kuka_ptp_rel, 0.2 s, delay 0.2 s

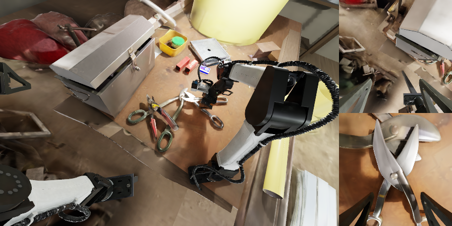R joints -14 111 76 -53 -14 -75, 358 -270 43, 9 23 -97, 88 -48 -3, 94. L joints 40 91 109 -87 18 37, 281 387 304, 46 -2 -89, -2 -100 1, 94. Camera 34 15 574, 44 -15 -89, -13 -99 10

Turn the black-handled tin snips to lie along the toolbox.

R: PTP_REL {A1 -0.01, A2 0.36, A3 -0.87, A4 1.16, A5 0.00, A6 0.00}
